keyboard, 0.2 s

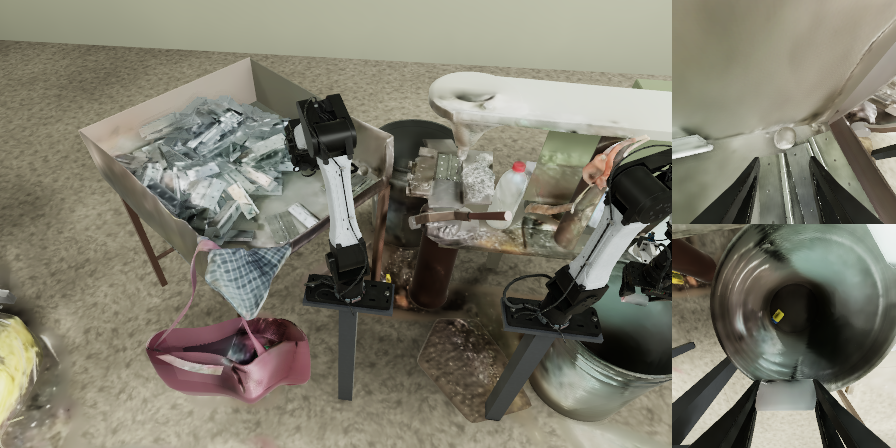R 716 912 641, 2 99 14, 97 2 -25, 55. L 39 850 1056, 73 51 45, 54 -3 -84, 53. Camera 909, 0 72 69, 100 0 0

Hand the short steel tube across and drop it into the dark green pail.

R> x41 L> x1
